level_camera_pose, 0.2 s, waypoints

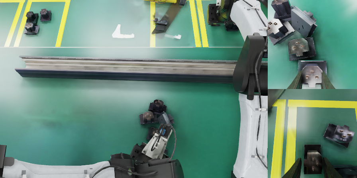R 278 667 632, 4 81 58, 100 -3 -3, 40. L 23 666 124, 29 81 51, 87 0 -50, 32. Camera 699, -5 89 44, 100 6 0
R570667408504581558600497497040 L506667281529581551587500450032

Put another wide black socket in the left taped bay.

R570658408502578562600498498040 L508659281532580550586497450000
